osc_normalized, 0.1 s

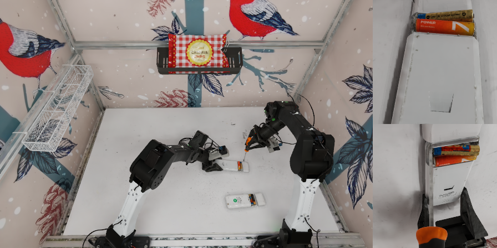R 382 -219 119, -14 57 -81, -97 8 23, 23. L 348 -99 15, -3 -80 -60, -100 4 0, 57. Camera -126 70 885, 64 -1 -77, -1 -100 0

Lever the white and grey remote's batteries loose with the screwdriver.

[-0.001, -0.033, 0.004, -0.048, -0.084, 0.070, 0.74, -0.004, -0.003, -0.001, 0.000, 0.000, 0.000, 0.09]
